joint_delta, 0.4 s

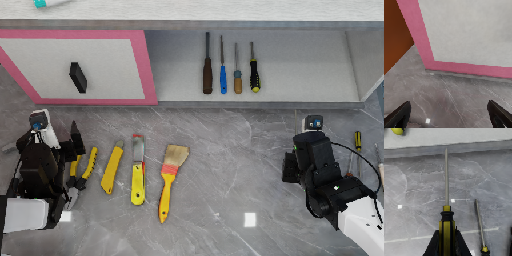R joints 19 65 33 -21 16 20, 285 -254 90, 61 -8 -78, -11 -99 1, 20. L joints -1 90 15 58 -13 -2, 361 339 84, 92 22 -34, 20 -98 -8, 96. Camera -1 -9 879, 42 1 -91, 0 -100 -1

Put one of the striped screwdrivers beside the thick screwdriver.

R465673616597464454480
